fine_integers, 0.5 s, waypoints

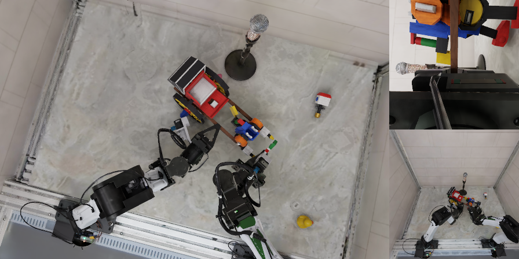R 339 -209 143, 86 -45 -26, 46 89 -1, 9. L 391 -50 108, 88 -48 1, 1 -1 -100, 10. Camera 236 -15 1139, 13 3 -99, 24 -97 0
33923,-20865,14303,4334,17929,-3438,911,39090,-5033,10835,-9286,15582,-15723,980

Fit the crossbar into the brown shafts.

35068,-19128,14560,4402,17905,-3445,0,39097,-5020,10833,-9285,15583,-15724,0
